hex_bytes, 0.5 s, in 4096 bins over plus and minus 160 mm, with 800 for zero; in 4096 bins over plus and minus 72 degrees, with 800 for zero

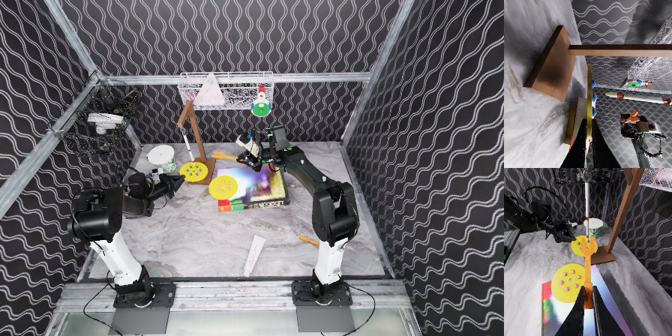R -52 633 555, -87 43 25, 28 0 96, 12. L -311 759 556, 68 20 70, 13 -98 15, 5. Camera 867, -1 78 63, 100 1 0

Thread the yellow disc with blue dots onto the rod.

800800800800800800FFF81F80D840800800800FFF
